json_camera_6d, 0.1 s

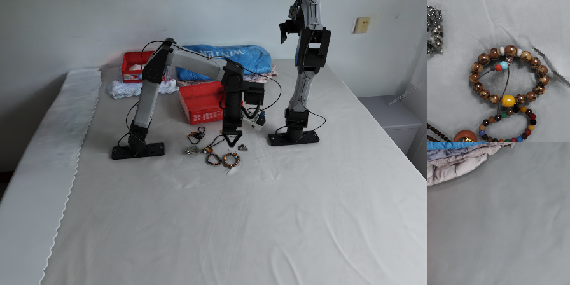R 330 -423 1426, -8 41 91, 99 -6 11, 92. L 64 -22 1235, -1 80 60, -3 60 -80, 92. Camera 856, 0 -78 -62
{"right": {"position": [0.330, -0.423, 1.426], "rotation": [-0.095, -0.912, 0.399, 0.992, -0.056, 0.109], "gripper": 0.092}, "left": {"position": [0.064, -0.022, 1.235], "rotation": [0.999, 0.026, -0.019, -0.030, 0.602, -0.798], "gripper": 0.092}}

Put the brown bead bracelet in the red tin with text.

{"right": {"position": [0.330, -0.423, 1.426], "rotation": [-0.095, -0.912, 0.398, 0.992, -0.056, 0.109], "gripper": 0.092}, "left": {"position": [0.063, -0.004, 1.227], "rotation": [0.998, 0.057, -0.039, -0.066, 0.616, -0.785], "gripper": 0.092}}
